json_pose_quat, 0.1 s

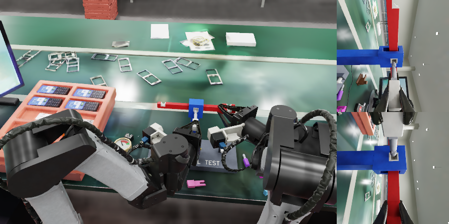R 379 -129 208, 70 71 0, 1 0 100, 16. L 304 -57 209, 97 -26 0, 0 -1 100, 15. Camera -262 -45 730, 76 8 -64, 10 -99 0
{"right": {"position": [0.379, -0.129, 0.208], "rotation": [0.266, 0.270, 0.655, 0.653], "gripper": 0.016}, "left": {"position": [0.304, -0.057, 0.209], "rotation": [0.557, 0.564, 0.429, 0.433], "gripper": 0.015}}

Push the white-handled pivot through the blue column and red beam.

{"right": {"rotation": [0.266, 0.271, 0.655, 0.653], "gripper": 0.000}, "left": {"position": [0.307, -0.058, 0.209], "rotation": [0.558, 0.564, 0.429, 0.432], "gripper": 0.000}}
